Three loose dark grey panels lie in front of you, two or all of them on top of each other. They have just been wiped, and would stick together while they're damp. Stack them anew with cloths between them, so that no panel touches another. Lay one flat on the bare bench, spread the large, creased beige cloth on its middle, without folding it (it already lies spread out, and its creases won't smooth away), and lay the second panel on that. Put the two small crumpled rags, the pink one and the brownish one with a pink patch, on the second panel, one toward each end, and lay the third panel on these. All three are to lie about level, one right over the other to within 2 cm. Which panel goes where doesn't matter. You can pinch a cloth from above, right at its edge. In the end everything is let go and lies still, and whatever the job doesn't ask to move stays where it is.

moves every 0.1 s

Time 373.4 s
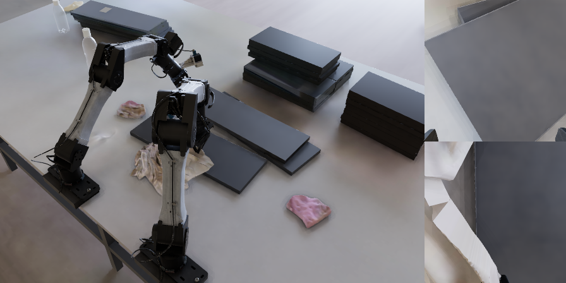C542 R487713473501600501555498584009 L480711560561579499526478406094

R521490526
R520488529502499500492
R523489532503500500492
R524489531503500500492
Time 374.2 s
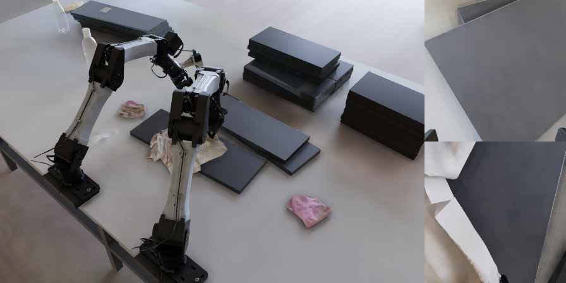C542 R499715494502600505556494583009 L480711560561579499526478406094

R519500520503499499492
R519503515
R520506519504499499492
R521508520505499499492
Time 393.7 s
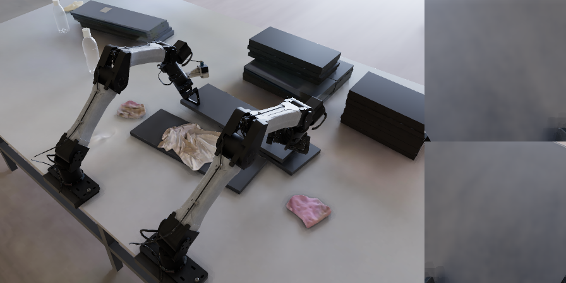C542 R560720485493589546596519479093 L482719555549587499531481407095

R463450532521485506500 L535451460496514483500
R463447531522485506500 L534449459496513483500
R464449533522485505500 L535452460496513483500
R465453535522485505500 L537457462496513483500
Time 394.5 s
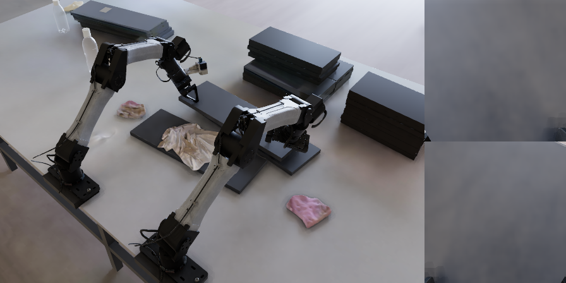C542 R558716483492589545596520479093 L481715553549587499531481407095

R468460538523486505500 L539466465496514483500
R468460539523485505500 L539466465496514483500
R470458540523486505500 L539466466496514483500
R470457540523486504500 L539466466496513483500
R470457541523486504500 L539466466496513483500
R469455538523486504500 L536466465496513483500
R467452536523486504500 L533465463496513483500
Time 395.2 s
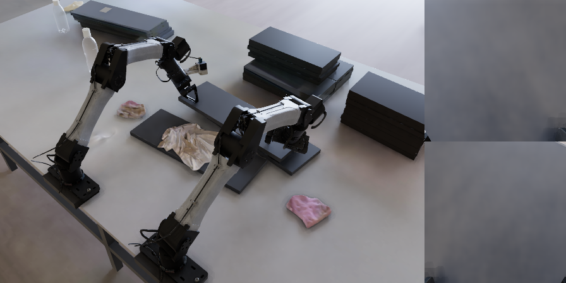C542 R558717483491589544596520478093 L481715552549587498531481407095

R466450534523486504500 L531465463496512483500
R466450534523486504500 L531464465497512483500
R457452529523485504500 L522463460498512482500
R447457523523484505500 L512464455498511481500
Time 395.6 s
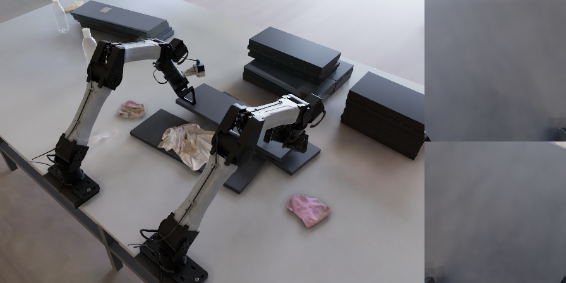C542 R555715480491589544596520478093 L477715548548588497532479408095

R442460520523483506500 L506465452497511481500
R440460523524482506500 L506463453498511480500
R440460527526481506500 L508462457499511478500
R448461534526482506500 L518463465500511477500
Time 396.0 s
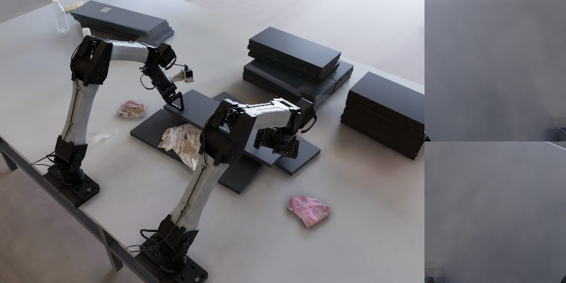C542 R546714473489590543596521480093 L466715538547588496535478409095

R447462534526482507500 L519464466499512477500
R444463532527482508500 L518466464499512477500
R435465525526481509500 L509469457497512477500
R440464528525481510500 L515468460496513478500
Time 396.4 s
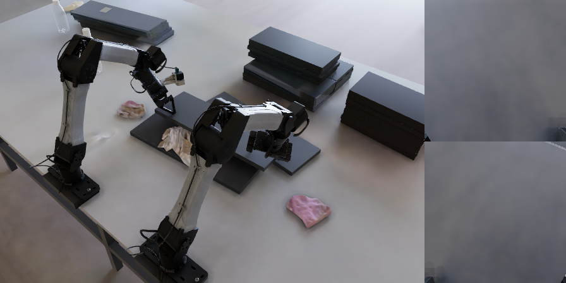C542 R540714469489590543596520482093 L458714533547588498537479409095

R441463532526481510500 L517467463496513477500
R442464530526481510500 L515469463497513476500
R435467522525481511500 L505472456496512477500
R440467525524481512500 L512472460495512478500
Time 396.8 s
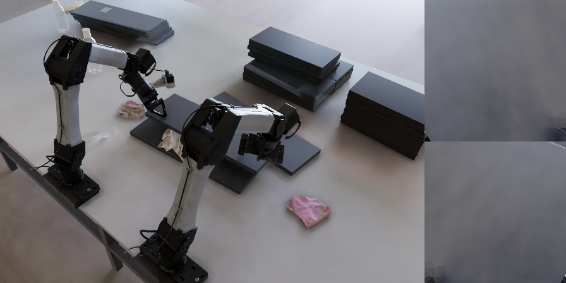C542 R533713465488590543597520485093 L449714527547588500539479410095

R444466526525482512500 L516471465495513477500
R445467526526482512500 L515472465495512477500
R438469519525482512500 L505475459495512477500
R437470517524482513500 L502476456494511478500
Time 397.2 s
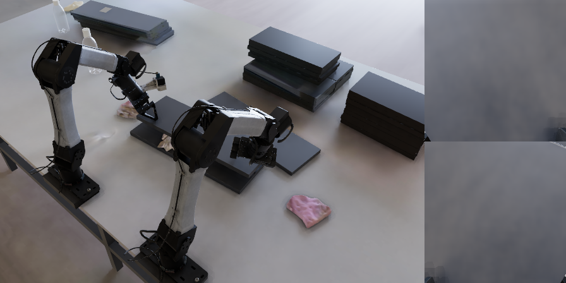C542 R526713461487589543597520487093 L442713522547588502540480411095

R440469519524482512500 L504476459494511478500
R449475524524483512500 L513482465493511477500
R454481527524484512500 L518488468493511478500
R460487530524484512500 L524494472492512478500
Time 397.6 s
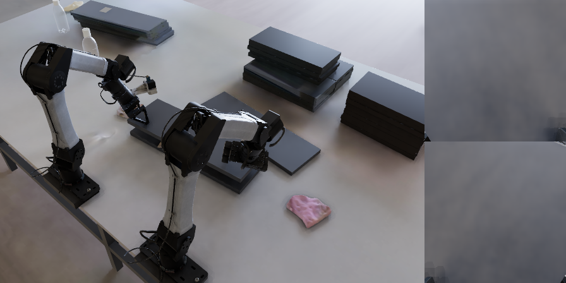C542 R520714458486589543597521489093 L435714518547588503542481411095

R463489531524485512500 L529496475492512478500
R465488534524485512500 L532495478493512477500
R467488535524485512500 L533496479493512477500
R467487535524485512500 L532495478492512478500
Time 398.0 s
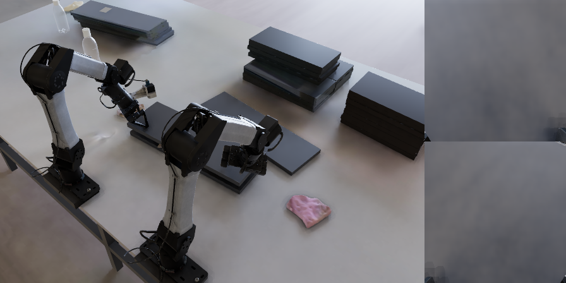C542 R520717458487589544597520490093 L435718518548587505541482411095

R466489534523485513500 L532496477491512479500
R465490533522485514500 L531495476490512479500
R465492533521485514500 L531496476490512479500
R464492532521485514500 L530496476490512479500
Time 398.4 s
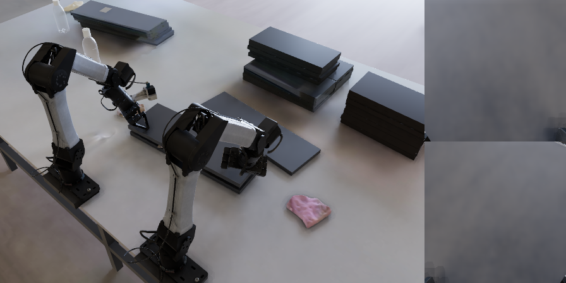C542 R520719458487588545598519490093 L435720518549587505541482411095

R464492532521485514500 L530496475490512479500
R464492532521485515500 L530495475490512479500
R464490532521485515500 L530493475490512479500
R464487532521485514500 L530491475490512479500
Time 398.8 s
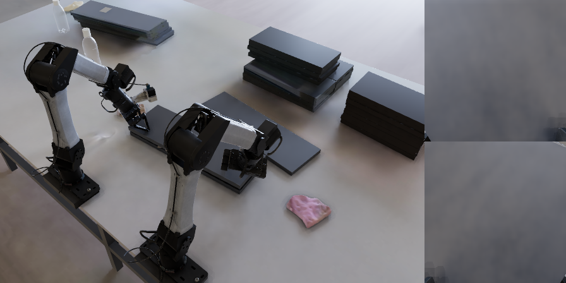C542 R521721458488588545598519490093 L435722518549587505541482411095

R464486531521485515500 L530491475490512480500
R463486530521485515500 L529491474490512480500
R463486530520485515500 L529491474490512481500
R463486530520485515500 L529491474490512481500
R463486530520485515500 L529491474490512481500
R463486530520485515500 L529491474490512481500
R473492523516489512500 L521496479491509485500
R483497517512493509500 L512501484492505489500
R492503510508496507500 L504506490492502494500
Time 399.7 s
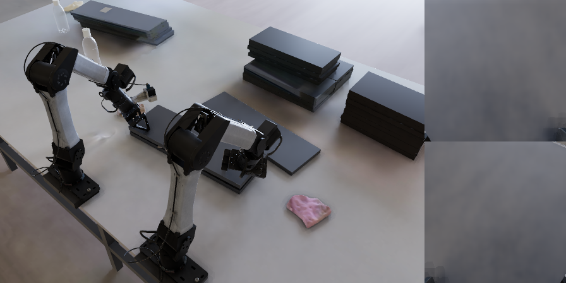C542 R521721458488588546598518490093 L436722519550587505541482411095

R501509504504500504500 L497511495493499498500
R512511495501503502500 L486512501494496501500
R524513486498505500500 L474514508495494505500
R525513485498506499500 L473514509495493506500
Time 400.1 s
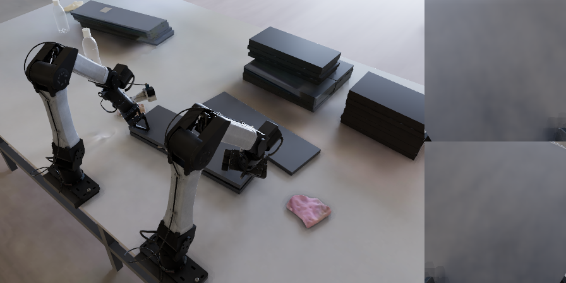C542 R521721458486587547598520491093 L435722519552585504540480411095

R528505482498505500500 L472506513496496506500
R531497480499504500500 L471497520497498506500
R536484478498505499500 L471482526497495506500
R537475477496506499500 L471473526496492508500
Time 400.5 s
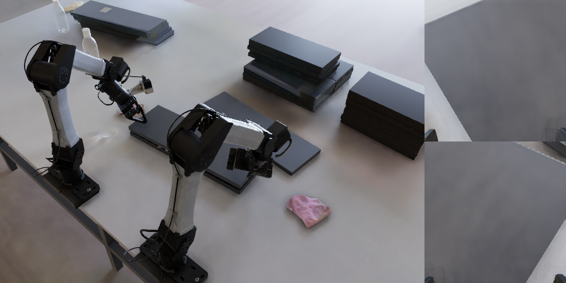C542 R524718457484586549597523492093 L433717523554584504538479410095

R535483476492508499495 L473485520492484511493
R534494475489510498495 L474500516488478513493
R533506472486512499493 L474514515486472515492
R535513470484514498495 L473519519486468517495
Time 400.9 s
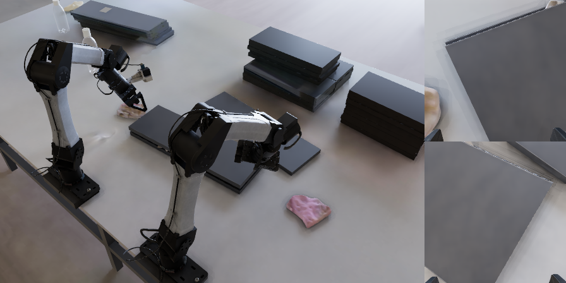C542 R529709455484587547597523490086 L433708529552585505549476416085

R539516470482516498493 L474520523487466518493
R541519469482517498495 L475519525488465518495
R542519468481518497493 L474518526488465519493
R542519467481518497495 L473518527488464519495
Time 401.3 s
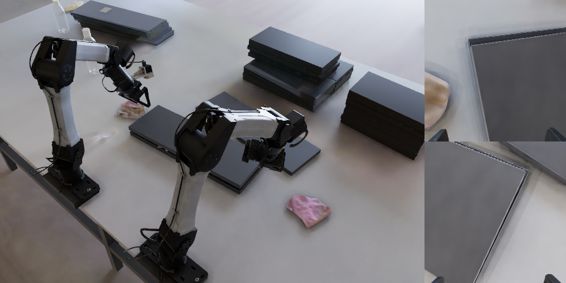C542 R535708452487591540596522481077 L434708534544589508568472433077

R542518467481518497493 L472518527488464519493
R542518467481518497495 L471519525489464519495
R542518466481518497493 L470519524489464519493
R541518465481518497495 L470519524489465520495
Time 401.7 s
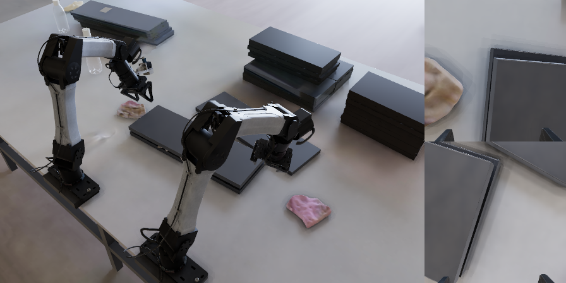C542 R541708450491594532594519471068 L435708539535593509584472454068

R541518465481518497493 L470518525489465520493
R540518464481518497500 L469518524489465520495
R540517464481518497493 L468519522489464520493
R540517463481518497495 L467519521489465520495
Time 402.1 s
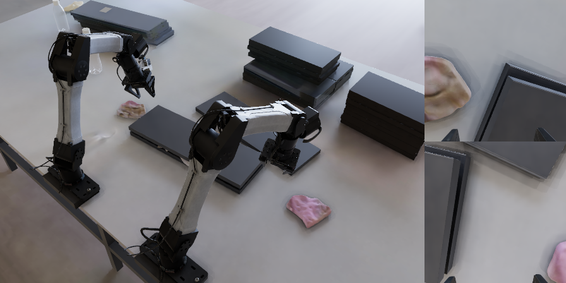C542 R547708448494597524591515461059 L436708545526596508595476479060

R540517463481519497493 L467519521489465521493
R539517462481518497495 L466518520490467521495
R533517464483516498500 L466518515492472519500
R531517465484514498500 L464518511492475519495
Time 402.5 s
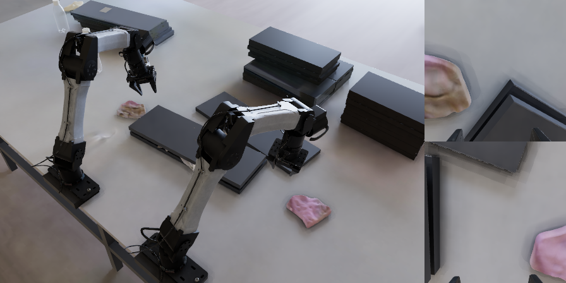C542 R552708445496599516587511453054 L437708550519598506598480501053

R529517466485513498500 L464519510492477518495
R530517467485513497500 L466518513493478518500
R530517467485513497500 L466519513493479518500
R530517466485513497494 L466519512493480518500
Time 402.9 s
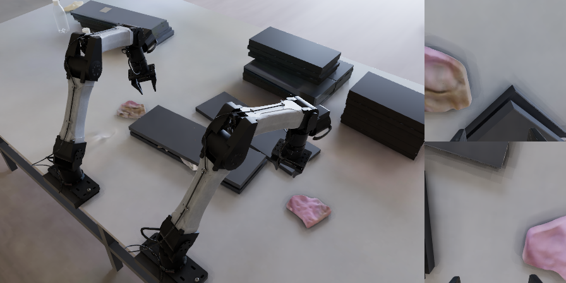C542 R555708444496599511585509449053 L437708553515599503598485516050

R530516466486513497494 L466519511493481518500
R528517467487512497500 L465519509494484517500
R525517469488511497500 L465519506495487516500
R523517470489510497500 L465518504497489516500
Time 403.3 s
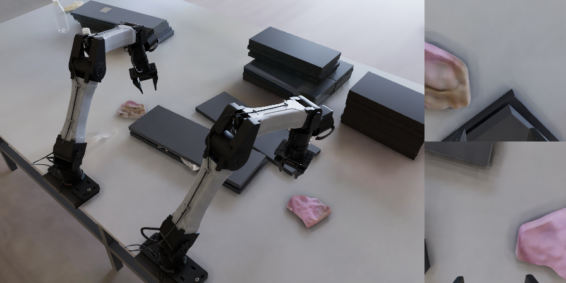C542 R557709443496600508584507445048 L437708554513599500596488524050

R522516472490509497500 L465518505497491515500
R522516472490508497500 L466518506498492515500
R523516473490508497500 L466518507498493515500
R520514475491507497500 L470516507499494513500
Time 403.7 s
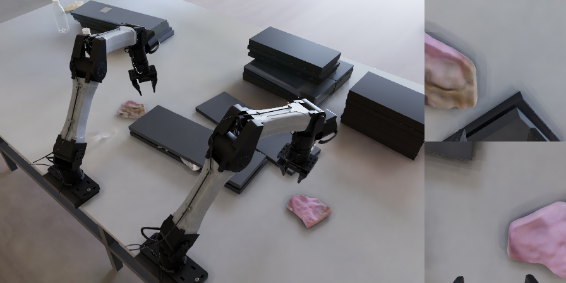C542 R559711439496600504581505441048 L435711553508600498596493527050

R514509483493505497500 L474510507500495511500
R508502492496502496500 L480503507502497508500
R504500498498500497500 L487499505502498506500
R502500500 L494499503502500504500
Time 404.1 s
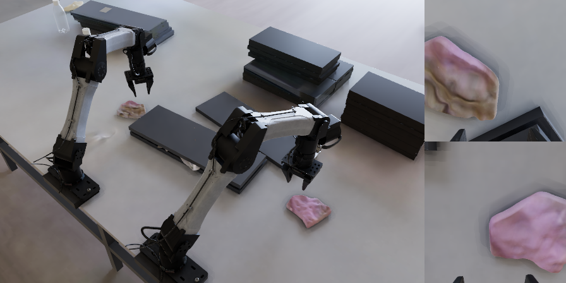C542 R562713435498600499579500438048 L429713555501600498595500531050

L498499501
hold
hold
L502500499
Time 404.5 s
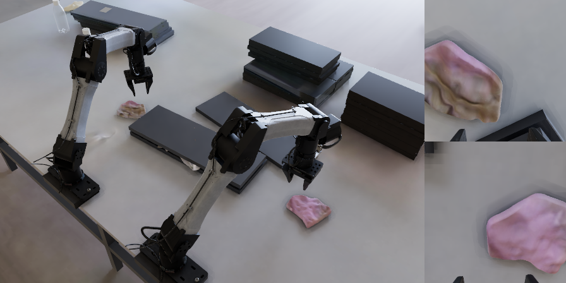C542 R563713435499600498579500438048 L428713555499600499595502531050

R498500500 L503500499
R498500500 L503500499
R498499500 L502500499
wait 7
R500506500 L501508499500501499500
R500514500 L501516497500502499500
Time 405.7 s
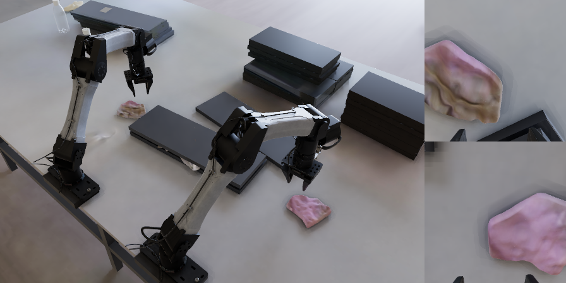C542 R562714435498600498579500438048 L428714555499600498595502531050

R500523499 L501525496500503499500
R502525500 L502525498501504499500
R504524501 L504520502503505498500
R506517502502500497500 L505512505504504498500
